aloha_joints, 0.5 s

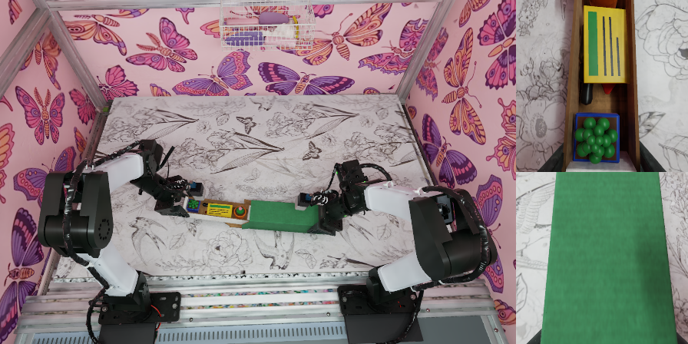R joints 13 84 33 -24 -33 -67, 223 -159 30, 9 59 -81, 99 -12 2, 67. L joints -4 99 56 -49 30 95, 271 201 47, -5 -50 -86, -99 14 -2, 54. Camera -156 9 877, 54 -2 -84, -4 -100 0
[-0.071, 1.722, 0.985, -0.852, 0.521, 1.650, 0.59, 0.224, 1.457, 0.576, -0.418, -0.582, -1.161, 0.73]

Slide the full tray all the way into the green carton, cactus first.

[-0.119, 1.716, 0.956, -0.802, 0.521, 1.586, 0.51, 0.223, 1.464, 0.578, -0.430, -0.577, -1.166, 0.69]
